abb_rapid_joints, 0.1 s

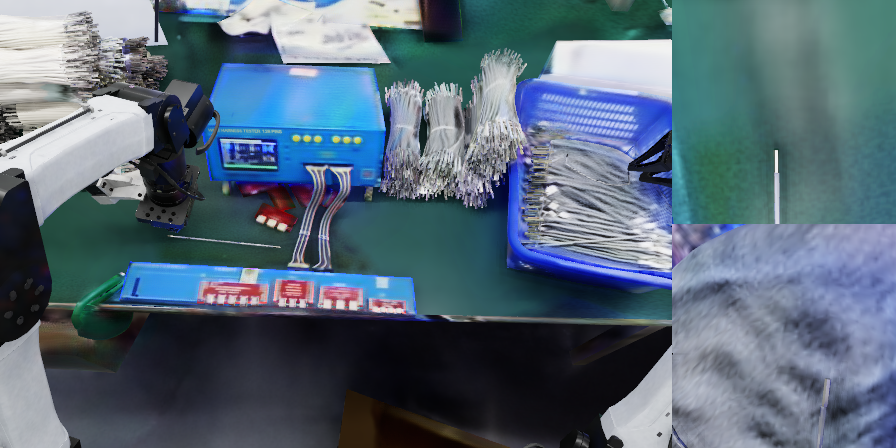R joints -35 135 127 -79 -30 -8, 434 -514 110, 33 38 -87, -37 -79 -49, 28. L joints -16 119 91 -65 -9 -100, 374 230 52, 1 17 -99, 99 -12 -1, 20. Camera 0 1 698, 50 -4 -87, -2 -100 3
T_ROB_R: MoveAbsJ [-35.2,135.1,126.9,-78.5,-29.6,-7.7], vmax, fine, tool0;
T_ROB_R: g_MoveTo 27.7;
T_ROB_L: MoveAbsJ [-16.4,118.8,91.3,-65.0,-9.4,-100.1], vmax, fine, tool0;
T_ROB_L: g_MoveTo 20.0;

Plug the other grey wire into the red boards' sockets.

T_ROB_R: MoveAbsJ [-35.1,128.3,125.5,-81.8,-29.7,-6.2], vmax, fine, tool0;
T_ROB_R: g_MoveTo 28.6;
